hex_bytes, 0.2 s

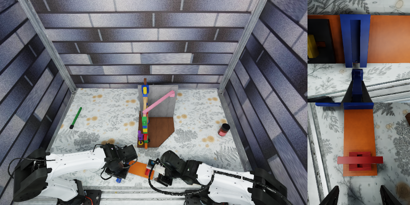R 22 836 228, -56 81 17, 28 -1 96, 66. L -168 837 223, 1 100 -1, 96 -1 -28, 10. Camera 875, 0 77 64, 100 0 0

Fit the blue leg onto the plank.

8008008008008008001688027FF8017FD804800FFF
